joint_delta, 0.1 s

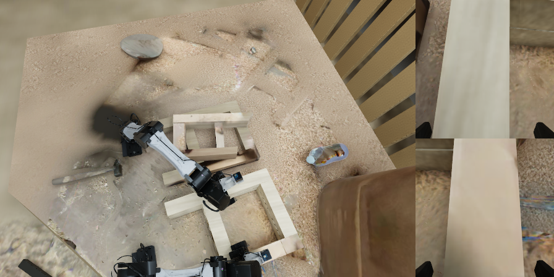R joints -10 92 55 -16 -10 -14, 404 -352 85, 60 7 -79, 11 -99 0, 93. L joints -54 135 119 -51 -32 -57, 391 -80 93, 63 4 -78, 14 -99 7, 94. Camera 242 -306 1106, 10 43 -90, 97 -23 0

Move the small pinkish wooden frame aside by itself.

R497487507460505511501 L489501508426535501499
